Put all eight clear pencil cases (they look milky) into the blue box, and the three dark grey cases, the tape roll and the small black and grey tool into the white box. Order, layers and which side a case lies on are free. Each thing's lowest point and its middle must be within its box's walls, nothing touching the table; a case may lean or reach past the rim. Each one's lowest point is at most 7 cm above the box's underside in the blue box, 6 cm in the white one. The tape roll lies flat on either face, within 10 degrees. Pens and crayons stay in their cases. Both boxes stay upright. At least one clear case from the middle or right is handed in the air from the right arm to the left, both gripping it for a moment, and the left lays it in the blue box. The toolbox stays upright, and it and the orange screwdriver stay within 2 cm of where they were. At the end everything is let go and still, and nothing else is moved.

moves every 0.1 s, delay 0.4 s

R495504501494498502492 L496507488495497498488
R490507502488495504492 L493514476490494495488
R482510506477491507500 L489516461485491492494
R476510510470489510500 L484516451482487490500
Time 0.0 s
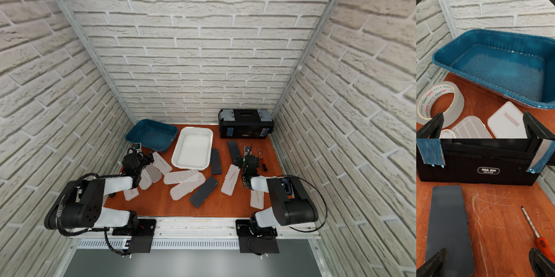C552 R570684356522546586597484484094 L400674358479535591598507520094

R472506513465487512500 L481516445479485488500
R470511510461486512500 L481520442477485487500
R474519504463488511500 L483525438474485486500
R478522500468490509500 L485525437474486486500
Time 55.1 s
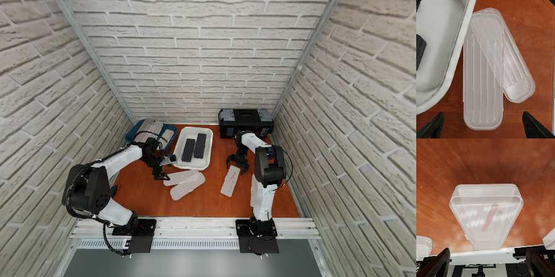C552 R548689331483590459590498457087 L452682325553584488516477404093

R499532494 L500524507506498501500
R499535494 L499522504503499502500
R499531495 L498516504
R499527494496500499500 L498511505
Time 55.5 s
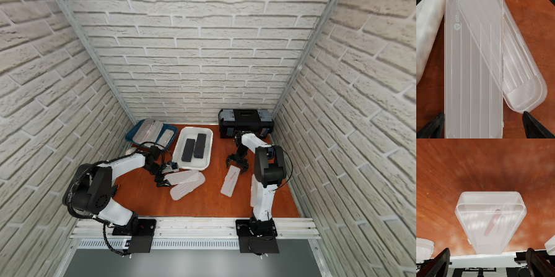C552 R548691333482591462590499457087 L453693321554584490515478404093

R500518494496500499460 L497507505501499502460
R500513493496500499460 L496507504500499502460
R499510492496500500476 L496506504500499503475
R499510492496500500477 L496506503500499503475
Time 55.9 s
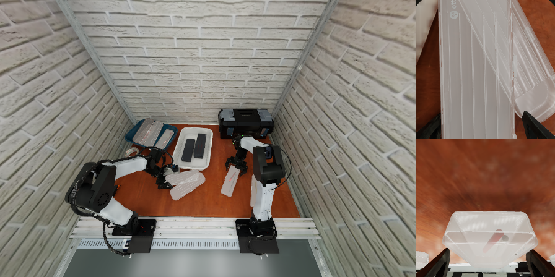C552 R548698333482591463590500457087 L453698321554584492516481403093

R500510492496500499477 L496506503500499503475
R500510492496500499477 L496506503
R500510492496500499490 L496506504
R500509492496500499490 L496506503
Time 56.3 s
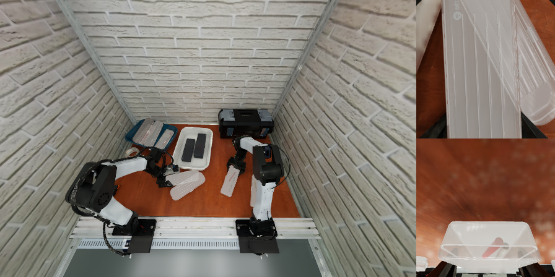C552 R548699333483591462590500457068 L453698321554584493516482403079

R500509492496500499490 L496506503
R500509492496500500490 L496506502
R499509492496500500490 L493506498498499503490
R500509492496500500490 L490506493497499504490
R500509492496500499490 L486499486497499503490
R500509492496500499490 L483492479498500503490
R500505489495500499490 L481476476497500503490
R500501485493501499490 L483461478498500503490
R493485488495504499490 L489439484
R486469490497506499490 L492424489
R469457486498512499490 L489421502500496500490
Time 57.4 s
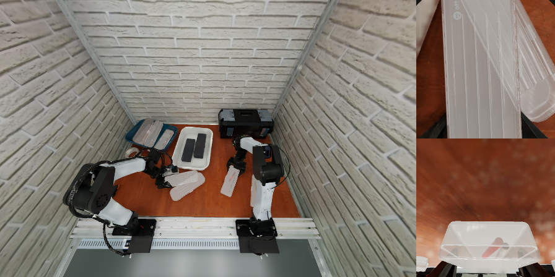C552 R548699333483591462590500457068 L451697319554584493516481403079

R454446485500518499490 L485427509500492500490
R438441487504525500490 L474451530501483500490
R430442486505530500490 L466470548504477499490
R427444486505533500490 L458486565506470499490
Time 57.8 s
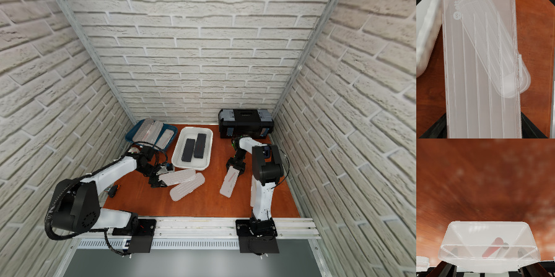C552 R546698331483590460589496455068 L448680317552585495517484403079

R426445488505534501490 L454493576509467499490
R433450492505532501490 L453492584513466500490
R440454495505530501490 L452487589516465500490
R458463497504524501490 L451485592517465500490
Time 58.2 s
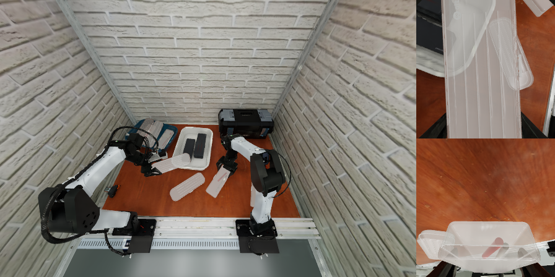C552 R528685326480592467580496441068 L440665329553585508533488406079

R472471499503518502490 L449484593518464500490
R487476503503512502490 L448483593518464500490
R494479505504508503490 L447482592519464500490
R496480506505505504490 L450487586518468500490
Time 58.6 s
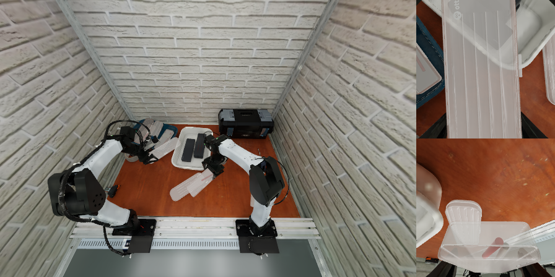C552 R507675320476594475564496423068 L426667351546584529562493422079

R496481505505503504490 L452493580518472500490
R496481505505502504490 L456504569515478501490
R497481504505501504490 L459511561514483501490
R497482504505500504490 L467520546512488501490
